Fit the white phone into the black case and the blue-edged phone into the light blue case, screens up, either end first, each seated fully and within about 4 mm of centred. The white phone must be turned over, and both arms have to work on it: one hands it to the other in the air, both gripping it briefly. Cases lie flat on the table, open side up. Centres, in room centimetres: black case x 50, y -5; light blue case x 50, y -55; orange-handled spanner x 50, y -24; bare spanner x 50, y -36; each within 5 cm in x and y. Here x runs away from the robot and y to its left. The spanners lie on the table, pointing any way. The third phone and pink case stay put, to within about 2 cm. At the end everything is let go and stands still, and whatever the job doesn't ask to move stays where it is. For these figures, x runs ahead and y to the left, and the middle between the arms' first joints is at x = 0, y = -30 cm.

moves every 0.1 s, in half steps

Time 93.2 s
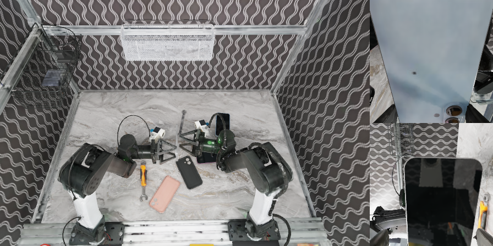C556 R498692357401500517500600502088 L496694346600500501500400500071

R483512515
R489512516
R495512515
R495512515
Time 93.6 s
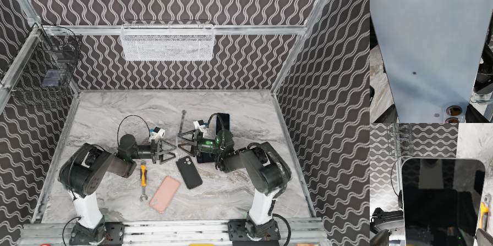C556 R497692357401500517500600502088 L496694346600500501500400500071

R495512513
R495512513
R496508509
R497502505
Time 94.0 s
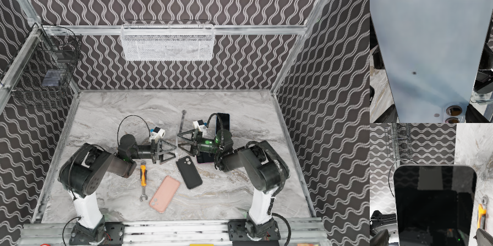C556 R496693359402501518501600500088 L496694346600500501500400500071

hold
hold
hold
hold
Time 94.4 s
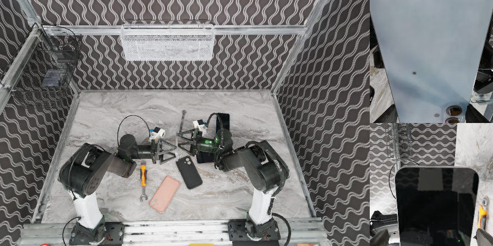C556 R496693359402501518501600501088 L496694346600500501500400500071

R500502500498500500470
R500502500500500500470
R500500500500500500483
R500498498500500500488
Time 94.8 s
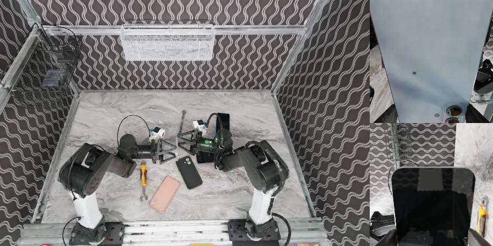C556 R496693359402501518501600500071 L496694346600500501500400500071

R500498498500500500488
R500500498500500500488
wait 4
L500502500500500500519
L500502500500500500519
L500502500500500500514
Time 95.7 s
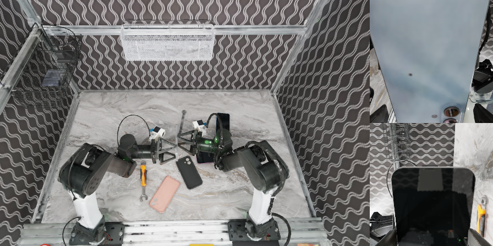C556 R496694359402502518502600499071 L496693346600500501500400500089

R502496500 L500504498
R502494500 L500504498
R502494500 L500504498
R526496493504500499490 L474506499497500504500
R549498488505498497490 L447508498499500506500
R551506478510496482490 L433518488498496520500
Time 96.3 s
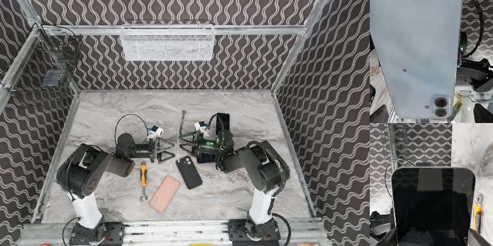C556 R500696358402504519504600498071 L492692347600500502500400498089

R544504474515492468490 L433530478499494535500
R519506467519488459490 L450546465495494546493
R505518464517486455490 L461570460489494553493
R498534467512486449490 L464590464482490560493
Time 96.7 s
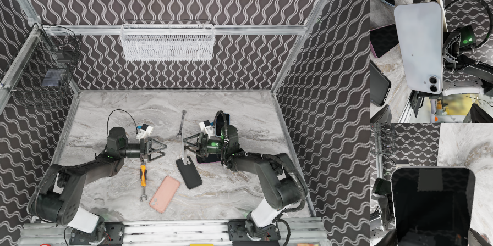C556 R504696355404520519522597509071 L485691345598516508517402490082

R498540471511488447490 L466592467481488562500
R498538469511490445490 L464584466485486562495
R500532469515490446490 L462578466487486563500
R502526472515490446490 L462572464488488561495
